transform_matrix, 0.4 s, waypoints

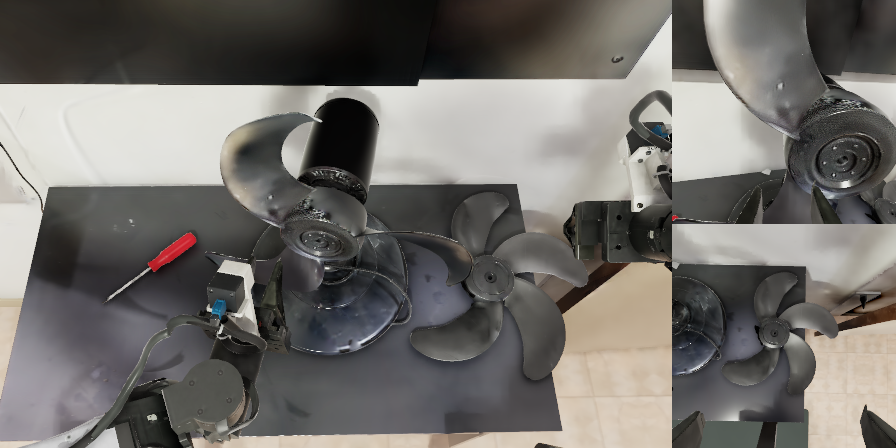R 280 -351 413, 47 1 -88, 2 -100 0, 92. L 246 63 375, 97 -24 -6, -23 -97 12, 28. Camera -4 -6 1018, 43 -3 -90, -2 -100 2
right matrix: 0.881 0.024 0.473 0.280 0.021 -1.000 0.012 -0.351 0.473 0.000 -0.881 0.413; gripper: 0.092
left matrix: 0.088 -0.234 0.968 0.246 0.098 -0.965 -0.242 0.063 0.991 0.116 -0.062 0.375; gripper: 0.028

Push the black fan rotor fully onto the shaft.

left matrix: -0.081 -0.193 0.978 0.236 -0.003 -0.981 -0.194 0.009 0.997 -0.019 0.079 0.357; gripper: 0.027
